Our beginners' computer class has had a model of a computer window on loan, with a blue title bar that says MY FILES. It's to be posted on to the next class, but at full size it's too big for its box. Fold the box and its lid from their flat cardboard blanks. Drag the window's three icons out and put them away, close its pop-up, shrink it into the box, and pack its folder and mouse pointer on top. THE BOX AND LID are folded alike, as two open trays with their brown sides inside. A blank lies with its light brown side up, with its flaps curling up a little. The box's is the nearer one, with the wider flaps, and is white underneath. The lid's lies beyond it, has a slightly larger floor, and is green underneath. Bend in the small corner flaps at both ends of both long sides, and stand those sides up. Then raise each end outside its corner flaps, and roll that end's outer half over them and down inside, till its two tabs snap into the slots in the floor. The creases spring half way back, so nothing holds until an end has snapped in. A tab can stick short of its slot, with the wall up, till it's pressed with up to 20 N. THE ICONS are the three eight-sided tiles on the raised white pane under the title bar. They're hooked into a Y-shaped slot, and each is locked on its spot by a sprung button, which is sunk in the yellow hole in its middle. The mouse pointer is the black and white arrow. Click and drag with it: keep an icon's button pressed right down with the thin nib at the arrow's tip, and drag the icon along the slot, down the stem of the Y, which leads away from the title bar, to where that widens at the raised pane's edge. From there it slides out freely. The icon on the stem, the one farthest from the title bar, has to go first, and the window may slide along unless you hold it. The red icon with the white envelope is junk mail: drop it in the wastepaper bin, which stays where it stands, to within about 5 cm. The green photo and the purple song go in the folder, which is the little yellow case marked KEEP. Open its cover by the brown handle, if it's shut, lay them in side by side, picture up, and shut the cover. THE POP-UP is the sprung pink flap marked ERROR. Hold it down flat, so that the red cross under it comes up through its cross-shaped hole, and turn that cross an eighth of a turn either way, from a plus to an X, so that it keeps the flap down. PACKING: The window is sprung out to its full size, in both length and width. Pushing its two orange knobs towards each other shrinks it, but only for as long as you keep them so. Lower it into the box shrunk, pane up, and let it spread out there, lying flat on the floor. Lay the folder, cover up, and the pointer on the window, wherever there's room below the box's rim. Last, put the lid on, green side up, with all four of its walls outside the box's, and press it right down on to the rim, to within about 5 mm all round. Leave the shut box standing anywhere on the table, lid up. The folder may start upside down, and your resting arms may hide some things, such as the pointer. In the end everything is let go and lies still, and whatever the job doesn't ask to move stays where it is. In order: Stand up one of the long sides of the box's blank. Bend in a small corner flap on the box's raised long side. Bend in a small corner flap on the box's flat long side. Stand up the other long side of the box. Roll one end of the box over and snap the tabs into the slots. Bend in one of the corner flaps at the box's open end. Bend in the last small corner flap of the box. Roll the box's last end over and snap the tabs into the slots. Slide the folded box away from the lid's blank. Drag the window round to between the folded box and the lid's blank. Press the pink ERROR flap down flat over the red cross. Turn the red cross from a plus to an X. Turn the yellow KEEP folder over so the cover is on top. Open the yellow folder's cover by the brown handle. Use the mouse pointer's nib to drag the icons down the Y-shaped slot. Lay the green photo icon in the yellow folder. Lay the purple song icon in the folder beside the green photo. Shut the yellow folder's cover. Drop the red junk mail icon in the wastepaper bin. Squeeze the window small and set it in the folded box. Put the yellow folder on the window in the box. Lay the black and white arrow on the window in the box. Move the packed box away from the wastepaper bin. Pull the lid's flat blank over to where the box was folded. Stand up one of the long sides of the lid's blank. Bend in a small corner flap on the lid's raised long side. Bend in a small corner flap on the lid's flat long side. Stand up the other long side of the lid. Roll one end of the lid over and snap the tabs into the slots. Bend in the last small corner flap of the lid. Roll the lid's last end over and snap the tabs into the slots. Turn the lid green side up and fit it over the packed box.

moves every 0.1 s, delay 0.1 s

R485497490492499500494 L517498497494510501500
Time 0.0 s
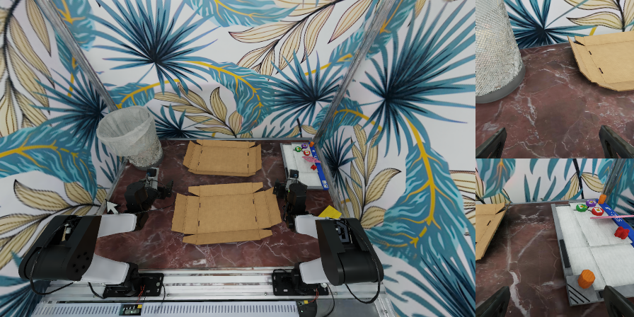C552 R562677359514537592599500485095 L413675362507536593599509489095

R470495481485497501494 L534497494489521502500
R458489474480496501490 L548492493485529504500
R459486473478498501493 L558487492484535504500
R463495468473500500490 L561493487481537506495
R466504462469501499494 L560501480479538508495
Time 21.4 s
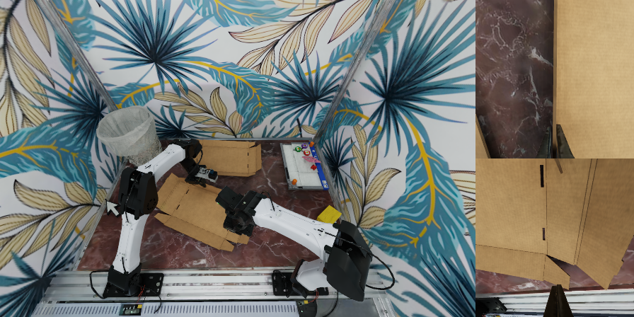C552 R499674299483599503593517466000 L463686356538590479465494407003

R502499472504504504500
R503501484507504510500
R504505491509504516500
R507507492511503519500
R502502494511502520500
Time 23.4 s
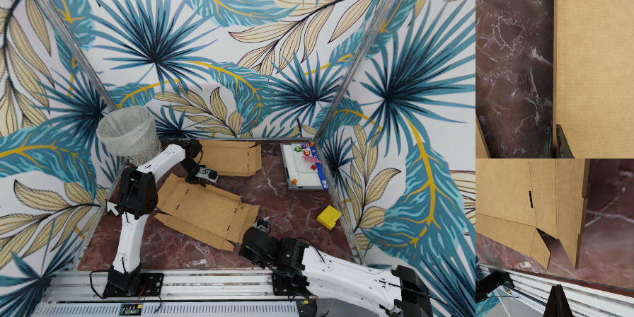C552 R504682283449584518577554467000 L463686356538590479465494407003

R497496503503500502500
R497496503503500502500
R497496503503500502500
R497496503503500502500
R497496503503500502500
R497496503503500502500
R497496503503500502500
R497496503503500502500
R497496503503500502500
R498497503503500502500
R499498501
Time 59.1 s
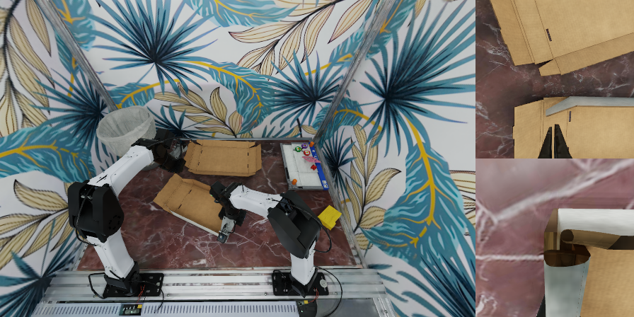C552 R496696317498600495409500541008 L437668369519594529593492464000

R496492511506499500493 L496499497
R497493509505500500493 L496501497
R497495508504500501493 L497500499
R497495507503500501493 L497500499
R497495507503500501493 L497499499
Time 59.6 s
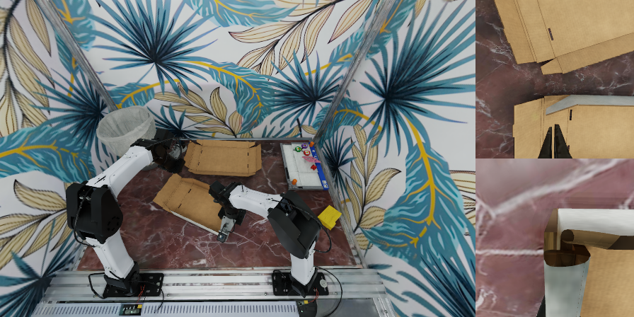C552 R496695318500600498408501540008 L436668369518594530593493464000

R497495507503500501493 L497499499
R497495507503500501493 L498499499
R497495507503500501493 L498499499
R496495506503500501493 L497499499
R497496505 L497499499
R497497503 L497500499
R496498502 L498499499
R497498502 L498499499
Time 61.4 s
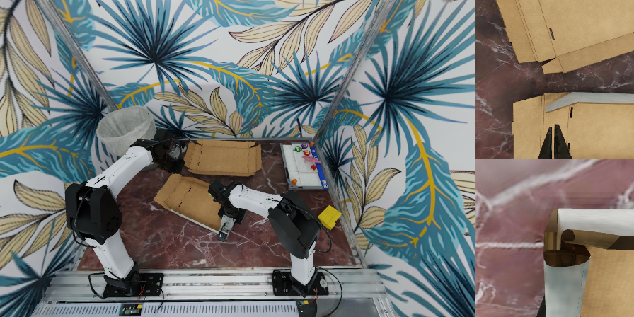C552 R496694320501600500408501540008 L436668369517594530593494465000

R497498502
R498499501 L504511509500502501500
R499500501500500500493 L509521518500503501500
R500500501 L513531526500504500500
L510541523499504500500
L509544515499503500500
L507543508
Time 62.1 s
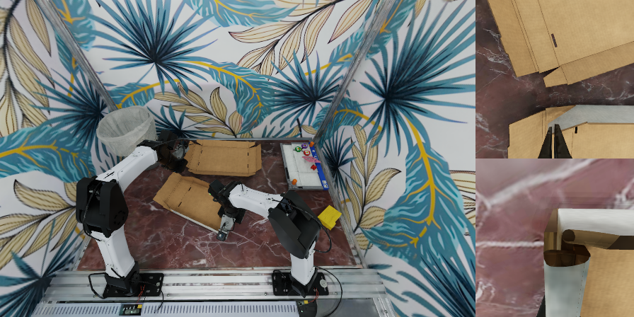C552 R496694320500600501408500540008 L437675374517594531593495463000

L506545505
L503538497
L500528489
L499517482
L498506480
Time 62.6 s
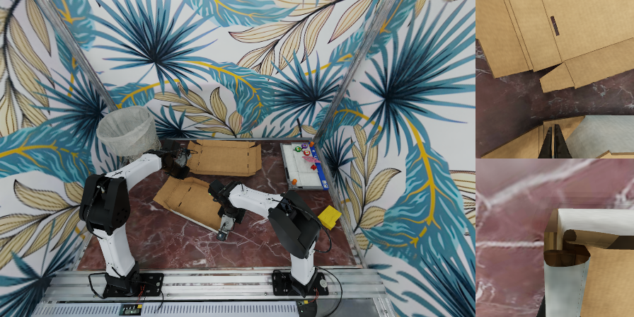C552 R496694320500600500408500540008 L436687372517594529593495463000

L502497480
L506495481502502499500
L510498480
L512501478
L510487486
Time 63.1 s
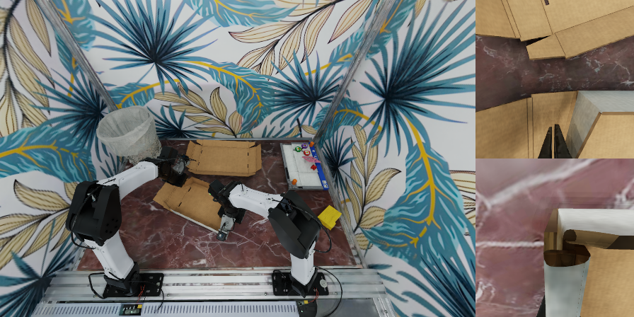C552 R496694320500600500408500540008 L436687363518594530592495461000

L506471496
L503458503
L503464504
L494477486
L485490468496499500500
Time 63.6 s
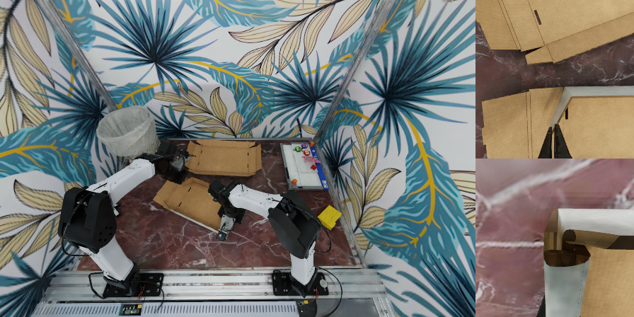C552 R496694320501600500408500540008 L438676363519592533591496460000

L482497463495499501500
L480499462496499500500
L479502464
L477505460497501500500
L486504472
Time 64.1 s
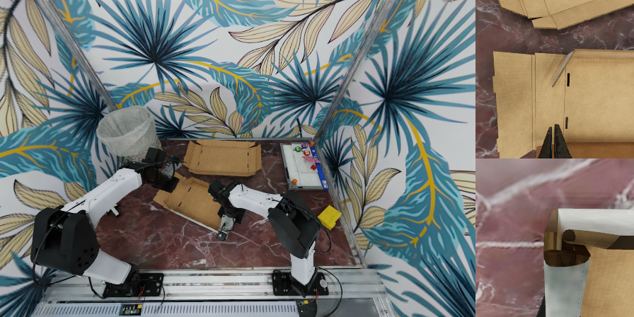C552 R496694320501600500408500540008 L431673349517593532593496462000

L487503472498502499500
L486504469498503499500
L481505461497502499500
L487502472498502499500
L489506472497503498500
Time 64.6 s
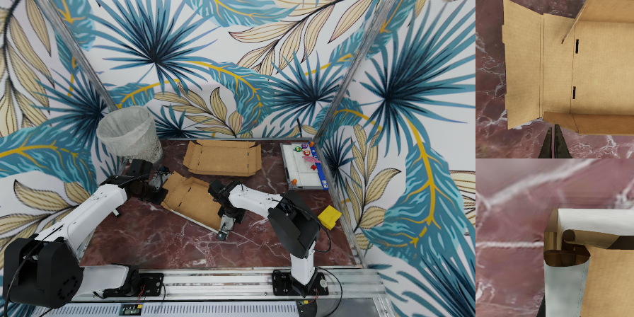C552 R496694320501600500408500540008 L422673337515593533593498463000

L488513469496503498500
L490514472496503498500
L496520483497503498500
L503526495498504498500
L504536498498503498500
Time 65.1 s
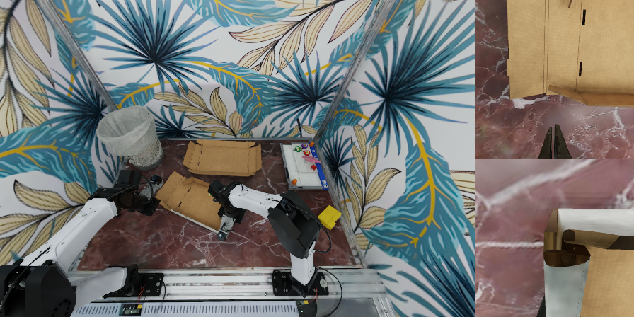C552 R496694320501600500408500540008 L417677328515593532593498463000

L505538502498502498500
L509526513499502497500
L512513523501502497500
L515504529502501497500
L518498532502501497500
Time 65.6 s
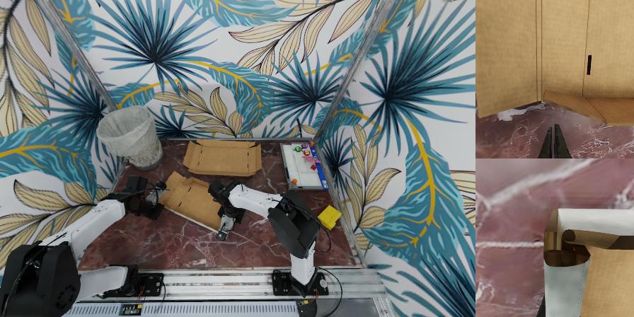C552 R496694320501600500408500540008 L418688328516594529592496461000

L523497529
L525499522
L527501517
L527501516499497499500
L517486512499497499500
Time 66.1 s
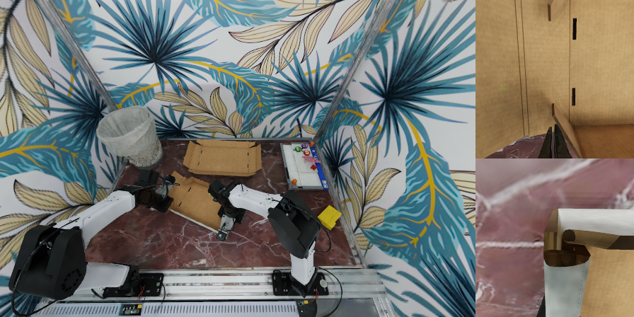C552 R496694320501600500408500540008 L427687336518594530591496459000

L508471508499497499500
L500465503499497499500
L491463502498497497514
L484466502497498495508
L475479510496498492516
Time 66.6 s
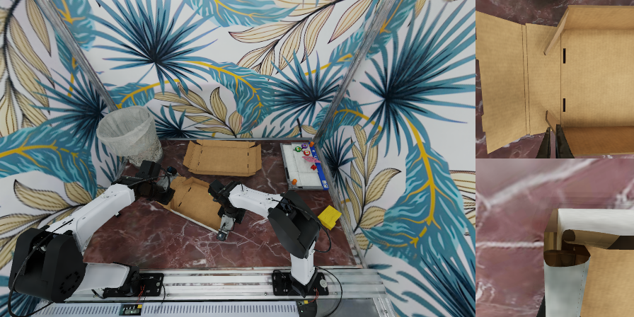C552 R496694320501600500408500540008 L428675340519592534592496461007

L472492516497500489509
L476502516497502487507
L478508519497504486513
L482506521498505485513
L483502524500505485507
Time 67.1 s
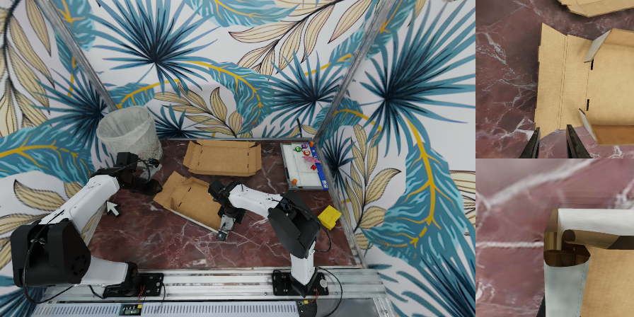C552 R496694320501600500408500540008 L414672347526590535593486467028

L492500517501505488500
L496501513500505488514
L497501511500505489514
L496502513500504489508
L494503511499503490500
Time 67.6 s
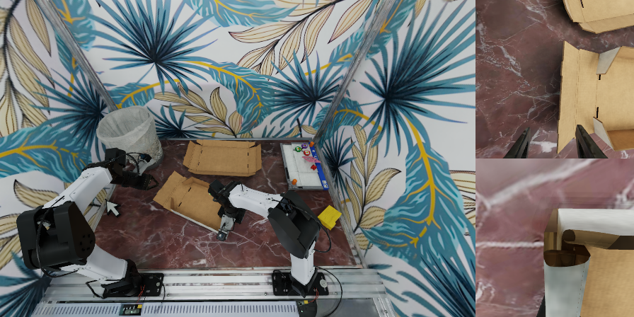C552 R496694320501600500408500540008 L407672354535586537591477466045

L497503508499503491500
L499503508499503492500
L500503506499503492500
L500503507498502492500
L499503507498502492500
